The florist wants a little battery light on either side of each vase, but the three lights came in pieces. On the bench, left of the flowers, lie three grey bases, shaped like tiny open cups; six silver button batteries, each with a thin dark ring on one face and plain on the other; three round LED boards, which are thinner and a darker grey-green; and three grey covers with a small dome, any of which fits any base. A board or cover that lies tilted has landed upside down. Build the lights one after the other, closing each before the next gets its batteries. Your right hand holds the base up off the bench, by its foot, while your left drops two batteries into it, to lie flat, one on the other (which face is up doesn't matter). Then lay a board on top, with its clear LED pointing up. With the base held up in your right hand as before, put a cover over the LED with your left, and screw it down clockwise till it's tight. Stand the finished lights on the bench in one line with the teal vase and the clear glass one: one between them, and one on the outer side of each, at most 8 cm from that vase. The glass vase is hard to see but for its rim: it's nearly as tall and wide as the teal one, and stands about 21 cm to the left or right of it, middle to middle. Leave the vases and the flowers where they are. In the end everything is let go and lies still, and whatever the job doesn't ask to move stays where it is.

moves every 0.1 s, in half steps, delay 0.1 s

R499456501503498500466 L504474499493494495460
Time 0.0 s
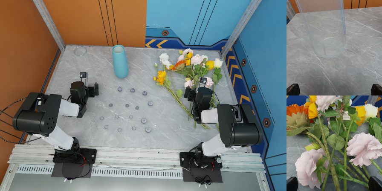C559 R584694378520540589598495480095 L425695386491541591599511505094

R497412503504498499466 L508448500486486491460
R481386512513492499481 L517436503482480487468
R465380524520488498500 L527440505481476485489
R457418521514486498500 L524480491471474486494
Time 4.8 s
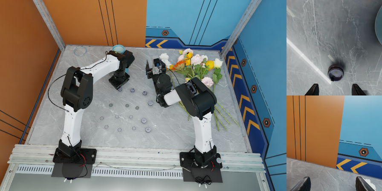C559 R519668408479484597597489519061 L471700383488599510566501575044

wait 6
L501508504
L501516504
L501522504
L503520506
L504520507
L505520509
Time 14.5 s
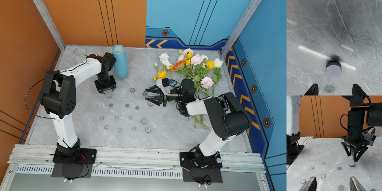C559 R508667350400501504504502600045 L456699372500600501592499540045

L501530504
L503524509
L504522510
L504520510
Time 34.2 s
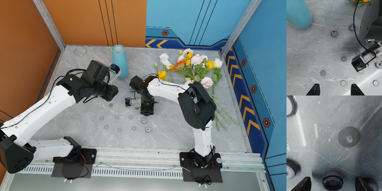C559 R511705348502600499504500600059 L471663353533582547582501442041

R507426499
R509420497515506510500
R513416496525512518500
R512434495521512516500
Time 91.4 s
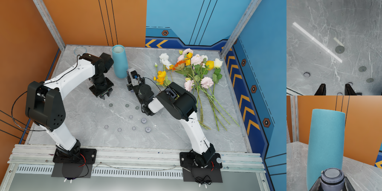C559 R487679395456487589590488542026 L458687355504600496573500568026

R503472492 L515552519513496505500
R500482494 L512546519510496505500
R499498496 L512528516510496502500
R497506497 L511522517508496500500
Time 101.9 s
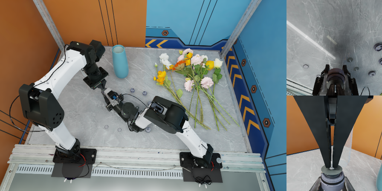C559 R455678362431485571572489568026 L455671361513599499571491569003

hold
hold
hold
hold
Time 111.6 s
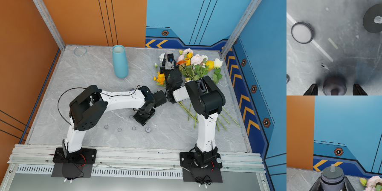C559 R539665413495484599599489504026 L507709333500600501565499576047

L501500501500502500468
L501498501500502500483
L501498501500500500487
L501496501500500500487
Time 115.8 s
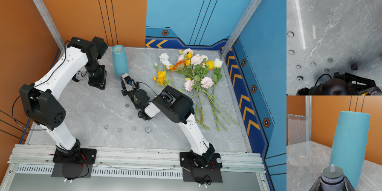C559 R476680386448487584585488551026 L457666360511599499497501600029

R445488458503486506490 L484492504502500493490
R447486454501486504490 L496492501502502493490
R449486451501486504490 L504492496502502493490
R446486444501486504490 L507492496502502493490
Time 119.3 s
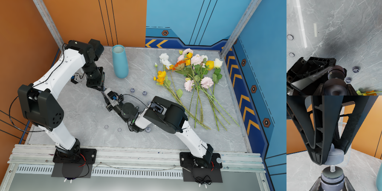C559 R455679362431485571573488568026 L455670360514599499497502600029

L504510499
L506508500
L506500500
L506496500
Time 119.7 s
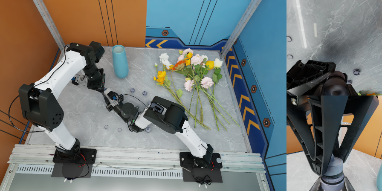C559 R455679362431485571572489568026 L455673360514599499496501600029

L504494499
L503494497
L503494497
L503494497
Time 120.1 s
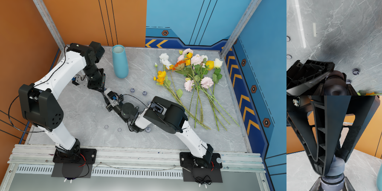C559 R455679362431485571572489568026 L455673360514599500496501600029

L501496499
hold
hold
hold
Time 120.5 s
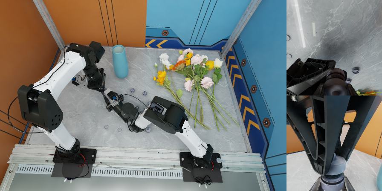C559 R455679362431485571572489568026 L455672360514599500496500600029

hold
L500506500
L500512500
L501516501
L503518503
L501518499
L500512500
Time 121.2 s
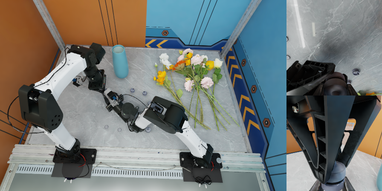C559 R455679362431486571572488568026 L455674360515599501496499600029

R501494501 L499510499
R501492501 L500508497
R500492500 L500508497
R500492500 L500508497
R500492500 L500508497
R500492500 L500508497
R500492500 L500508497
R500492500 L500508497
R501492499 L500506497
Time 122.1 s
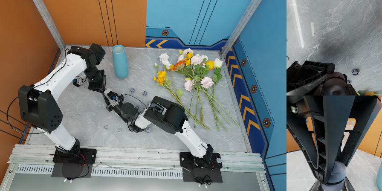C559 R455680362431487571573488568026 L455675361514599502496499600029

R500492497 L500506497
R500492497 L500506497
R501492499 L500504497
R500492500 L500504497
R500492500 L500504497
R501492499 L500504497
R501492499 L500504497
R501492499 L499504499
R501492499 L500504497
R500492500 L500506497497502503505
R501492499 L500508497
R501492499 L500506497501530501500
R500490500 L500506497506558500500
R500490500 L500506497508582500500
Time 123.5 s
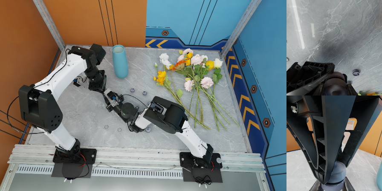C559 R455680362431487571573488568026 L456675361514599502505497600029

R501490499 L500506497510596502500
R501490499 L500506497507574502500
R501490499 L500506497504548502500
R501490499 L500504497501528501500
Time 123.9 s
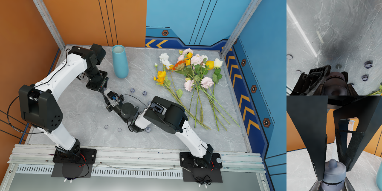C559 R455680362431487571572488568026 L456675361514599502538493592029

R501490499 L500504497500516500500
R501490499 L500504497500510500500
R500490500 L500504497499508501500
R500490500 L500504497
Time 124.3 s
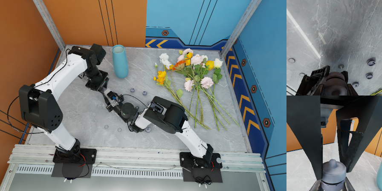C559 R455680362431487571572488568026 L456675361514599502543492590029

R501490499 L500504497
R501490499 L500504497
R501488499
R501490499
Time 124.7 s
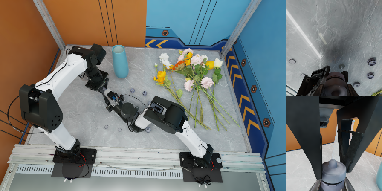C559 R455680362431487571572488568026 L456676361513599502545493589029

R501488499
R501488499
R501488499 L500502497503528500500
R501488499 L500502497506558500500
R501490499 L500502497508580500500
R503488500 L500502497511592500500
R503490500 L500502497507570499500
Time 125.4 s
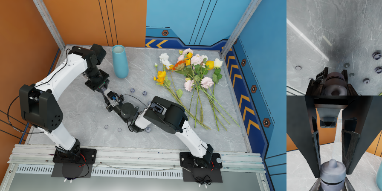C559 R455680362431487571572488568026 L455676361513599502569490571029

R501490499 L500502497504546499500
R501490499 L500502497500524500500
R500488500 L500502497500512500500
R500488500
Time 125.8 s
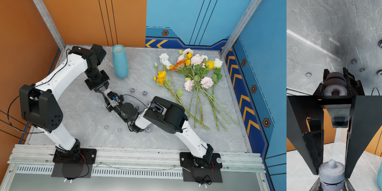C559 R455681362431488571572488568026 L455676360513599501582489556029

R501488499
R501488499
R500488500
R501488499
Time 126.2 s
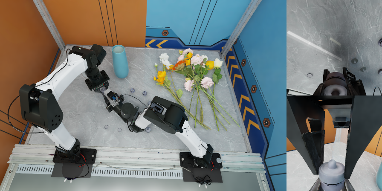C559 R455681362431488571572488568026 L455676360513599501583488555029

R501488499
R500488500
R500488500
R501490499
R500488500 L499500499503526500500
R500488500 L499500499507556499500
R501490501 L499500499511580500500
R501488501 L499500499513594499500
R503490500 L500498500508570500500
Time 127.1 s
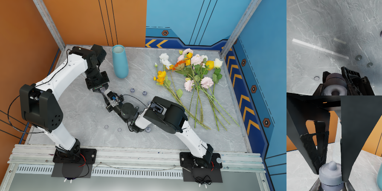C559 R454680362431487571572488568026 L455676360513599501596487524029

R503490500 L499496501506546500500
R501490501 L499496501503524500500
R501490501 L499496501503514500500
R503490500 L499496501501508499500
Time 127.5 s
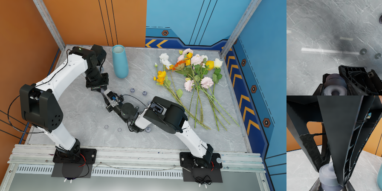C559 R454680362431487571572488568026 L455676360513599501599487511029

R503490500
R501490501
R500490500
R501490499
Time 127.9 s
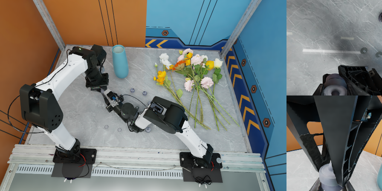C559 R454680362431487571572488568026 L455676360513599501599487508029

R501490499
R501490501
R500490500
R501490499
R501492499 L500498500506538500500
R500492500 L500498500511580500500
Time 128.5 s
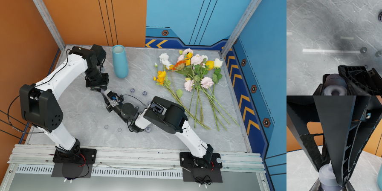C559 R454680362431487571572488568026 L455676360513599500599487505029

R500492500 L500500500517614501500
R500494500 L499500501520632501500
R500494500 L499500501521640502500
R500496500 L499502501521644502500
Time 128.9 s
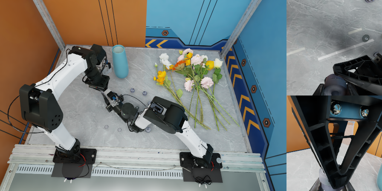C559 R455680362431486571572488568026 L455676360514599501586488451029

R500496500 L499502501521646502500
L497502500521648502500
L497502500521650502500
L497504500521650502500
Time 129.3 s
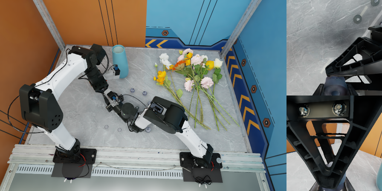C559 R455680362431486571573489568026 L456675360514599501535496407029

L497504500517610503500
R497498497 L496504498511576503500
R497498497 L496504498507548505500
R496498496 L496504498506534503500
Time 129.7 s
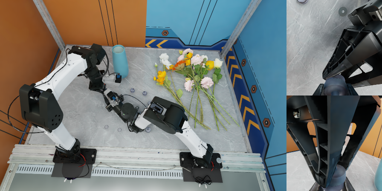C559 R455679362432486572574488566026 L456675361515599501500501400029

R497498494 L496504498504528504500
R496498496 L496504498504524504500
R496498496 L496504498504520504500
R496498496 L496504498503514503500
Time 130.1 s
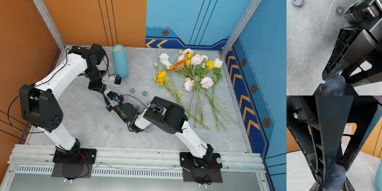C559 R455679362432486572574488566026 L456675361515599501493502400029

R497498494 L496504498501510504500
R499498496 L496504498
hold
hold
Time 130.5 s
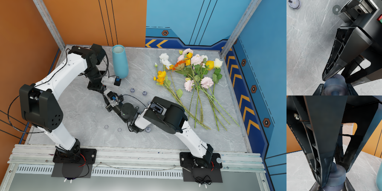C559 R454679362431486571573489568025 L455676360514599500488502401029

hold
L500502500501498501514
L500502500501498501513
R504496502 L503498503501494499508
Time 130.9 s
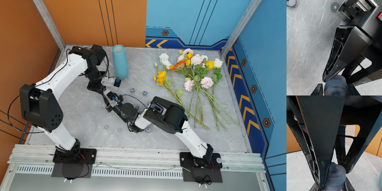C559 R453680360428487568569488571025 L454676360511599500484502401041

R512494510501510501490 L507496502500490494500
R514494512501510504490 L508496503500488494500
R512494510501510504490 L508496503500486494500
R512494510501508504490 L508492503500486494500
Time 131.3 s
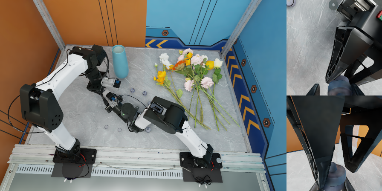C559 R453680360428487568569488571025 L454676360511599501483502401041

R511492509503508503490 L507488502500488494500
R510492507503506503490 L506488500496462496500
R508492506503506503490 L504488499490434495500
R506492503 L506488497487410495500
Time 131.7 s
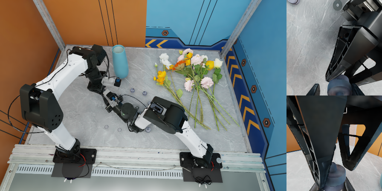C559 R454680361430487570571488569025 L454676361511599502495502400041

R504492502 L506488497486398494500
R500492497 L504488496489422494500
R497494494 L507488496492448494500
R497494494503494503490 L507488496495470494500
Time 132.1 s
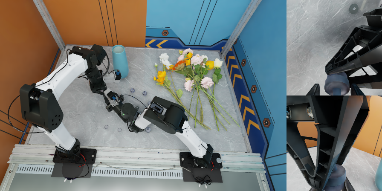C559 R455680362432487572574488567025 L454676361510599501532498405041

R496494493503494503490 L509488497496482493500
R496494493503494503490 L510488499499488493500
R497492494 L510488499499492493500
R499494496 L510488502499494493500
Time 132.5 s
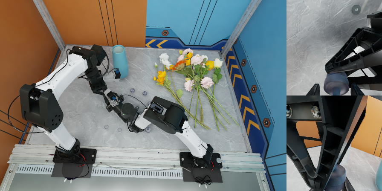C559 R455680362431487572573488567025 L454676360510600500537497407041

R499494496 L510488502500494492500
R500494497 L511488503502496493500
R501494499 L510492505502496493500
R501496499 L508492506503498494500
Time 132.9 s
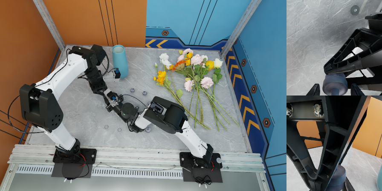C559 R454679362431486571572488568025 L454676359511599500539495408041

L505494506
L504496507
L503496506
L500496506
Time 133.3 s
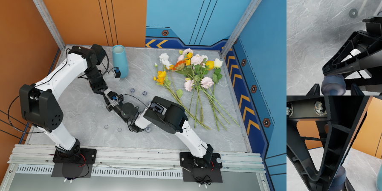C559 R455679362431485571572488568025 L455675359513599499539495408041

L500498506
L500498506
L500498506
L498498504
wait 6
L500500503500500500482
L500500503500500500482
L499500501501500501490
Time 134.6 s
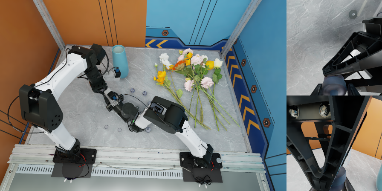C559 R455678362431484571572488568025 L455675360513599500539495408029

R499504501 L499500499499500501495
R499504501 L499500499499500501495
R499504501 L499500499499500501495
R499504501 L499500499499500501505
R497504500
R497504500
R497506500
R499506501
R499506501
R499506501
R499506501
R499508501
R499506501
R499508501 L499504501
R499506501
R499506501
R499508501 L497504500504536502500
R499506501 L497502500510572502500
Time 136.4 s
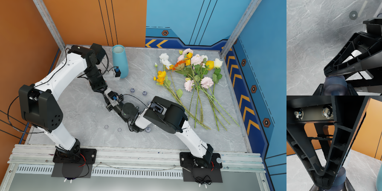C559 R455678362431483571572489568025 L455675360513599500538495407029

R499506501 L497502500510568502500
R496506498 L497502497507556502500
R494506497 L496502496504540502500
R493506495 L496502496503530503500
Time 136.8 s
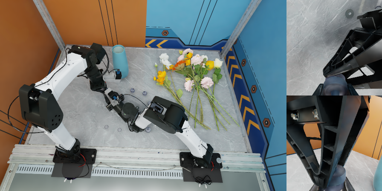C559 R456678363433484572574488566025 L456675361514599501520499402029

R493506495 L496502496503524503500
R493506495 L496502496501520501500
R493506495 L496502496500518503500
R493506495 L496502496500514503500
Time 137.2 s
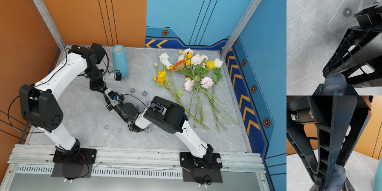C559 R455678363432484572574488567025 L455675361514599501513500401029

R494506497 L497502494499510501500
R497504497 L499502496
R499504499
R499504499
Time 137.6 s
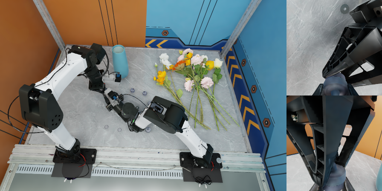C559 R455678362431484571572489568025 L455675360512599501507500400029

R500504500
R501504501
R501504501
R501504501
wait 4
L503500497500496497515
L504500499500496497515
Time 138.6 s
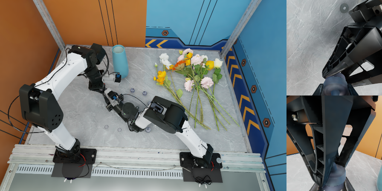C559 R454678362430484570572489569025 L455675360512599501507500400034

R504502504 L503500500500496497510
R507500507500506500490
R507500507500506500490
R507500507500506500490
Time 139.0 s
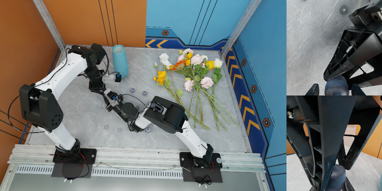C559 R454679361429485569571489570025 L455675360513599500508499400043

R507500507500506500490 L496478498
R507500505 L493456498
R506498503 L494452500505494487500
R504502502 L497456503509490475500
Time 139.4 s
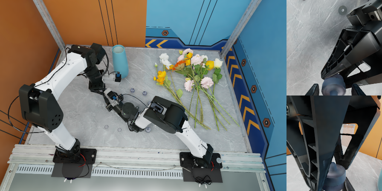C559 R455678362431483570572489568025 L456672360515599500509498400043

R501506501 L496468501511486465500
R500506500 L499466501516484458500
R499506499 L507464507520484454500
R499506499 L514464512522486453500
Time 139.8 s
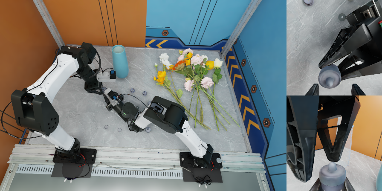C559 R455678362431483571573489568025 L453671358531595502519496402043

R499506499 L514464515522486453500
R500506500 L515464516523484451500
R500506500 L513462517523484451500
R500506500 L515458516525484450500
